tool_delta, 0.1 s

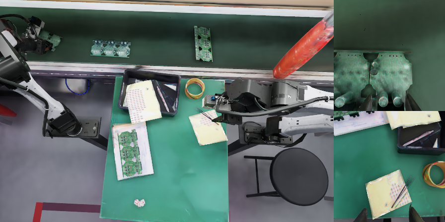R 170 760 221, -56 83 4, 7 0 100, 47. L -550 921 601, 27 78 56, 92 -4 -39, 37. Camera 962, 0 96 29, 100 0 0

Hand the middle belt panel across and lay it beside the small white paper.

R500500500500500500501 L501500500500501500484
